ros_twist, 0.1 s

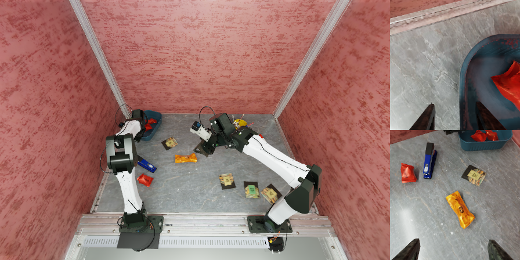R 296 35 261, 30 64 -71, 90 -43 0, 73. L 482 431 61, 28 40 -87, 93 -32 16, 45. Camera -117 59 884, 62 -1 -78, 0 -100 1

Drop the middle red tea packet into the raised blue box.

right_twist: {linear: {x: 0.000, y: 0.000, z: 0.000}, angular: {x: 0.00, y: 0.00, z: 0.00}}
right_gripper: {position: 0.074}
left_twist: {linear: {x: -0.052, y: -0.086, z: 0.186}, angular: {x: 0.01, y: -0.06, z: -0.03}}
left_gripper: {position: 0.045}
